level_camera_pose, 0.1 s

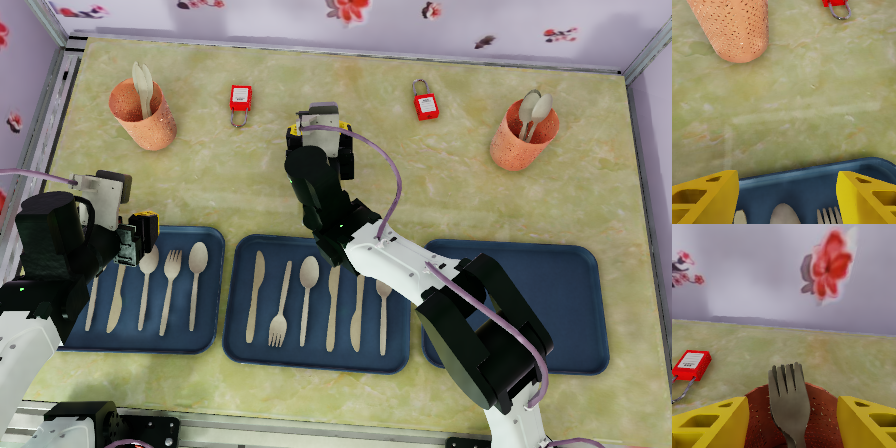R -18 741 437, -4 28 96, 100 -3 5, 46. L -309 757 291, 15 67 73, 98 -1 -19, 50. Camera 879, 1 94 34, 100 -1 0
R496685359496528596600497505046 L423689323515567573598499481050

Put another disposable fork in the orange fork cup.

R497682350497534594600497504047
